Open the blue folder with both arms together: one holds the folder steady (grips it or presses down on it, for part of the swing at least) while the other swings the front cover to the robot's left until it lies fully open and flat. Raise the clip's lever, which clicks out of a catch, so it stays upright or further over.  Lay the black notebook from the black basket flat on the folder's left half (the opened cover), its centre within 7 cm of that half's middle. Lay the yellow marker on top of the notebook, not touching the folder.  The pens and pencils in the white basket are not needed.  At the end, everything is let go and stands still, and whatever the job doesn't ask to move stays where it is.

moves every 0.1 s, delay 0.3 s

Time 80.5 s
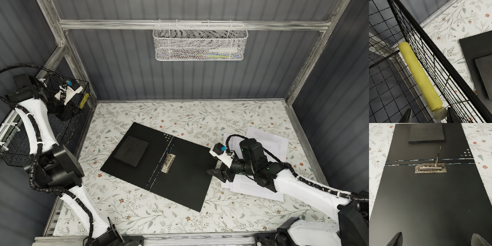C551 R526683345425556534542500591068 L390651395521573565581524447037

L471489498505485505500
L470489497505484505500
L468488496505484505500
L469489495504485506500
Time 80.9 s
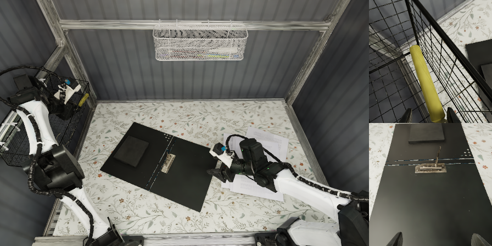C551 R526683345425556534542500591068 L389651397518570569585524453037

L471490494503487506500
L473490493502489506500
L474491493502490506500
L475491493502490506500
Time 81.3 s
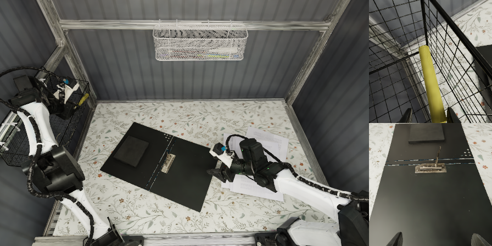C551 R526683345425556534542500591068 L387650398514569571587525458037

L475491493502490506500
L477491493502492505500
L482493494502494504500
L490496497501497502500
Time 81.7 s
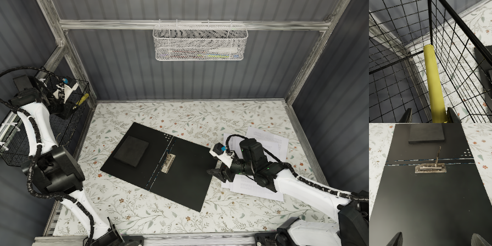C551 R526683345425556534542500591068 L385650397511569572588527461037

L498498499
L502499501
L502499501
L502499501
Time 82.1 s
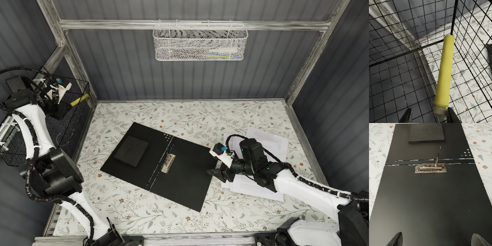C551 R526683345425556534542500591068 L380648396504568573589530467037

L502499501
L502499501
L502499501
L502499501
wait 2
L502499501
L502500501
L502500501
L502501501
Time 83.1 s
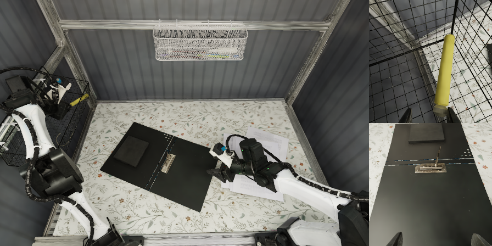C551 R526683345425556534542500591068 L380648395504568573589530467037

hold
L502500501
L504502504499502499500
L506503506498503498500
L508504508497504497500
L508510510496505497500
L509513509495505496500
